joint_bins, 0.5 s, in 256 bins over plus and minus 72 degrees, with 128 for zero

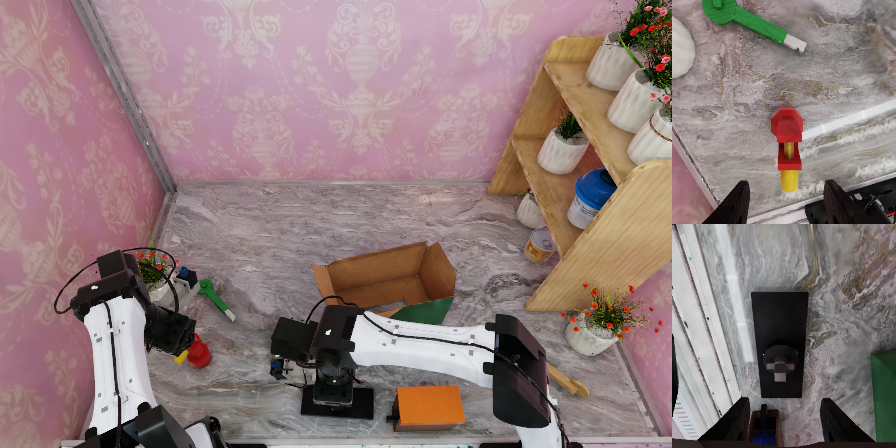R joints 73 116 101 -72 1 -12, 118 74 99, 1 1 -100, 100 -7 1, 52. L joints 28 69 60 -73 9 47, 198 382 145, 19 -7 -98, -35 -94 0, 54. Camera -117 69 891, 62 0 -78, 0 -100 0

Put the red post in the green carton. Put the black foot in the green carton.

128 128 128 128 129 128 146 128 128 128 128 128 128 151
